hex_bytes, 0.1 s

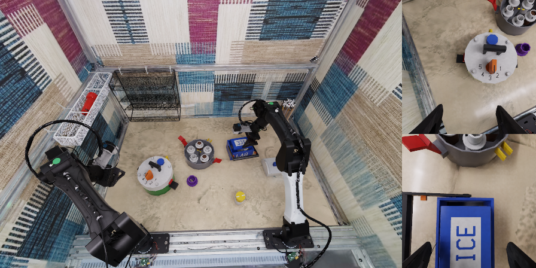R 213 760 577, -50 87 -3, -17 -6 98, 88. L -345 621 320, 23 82 52, 92 0 -40, 65. Camera 882, -1 78 63, 100 1 0

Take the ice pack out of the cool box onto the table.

8018047FC8087FC804171800800800800800800490
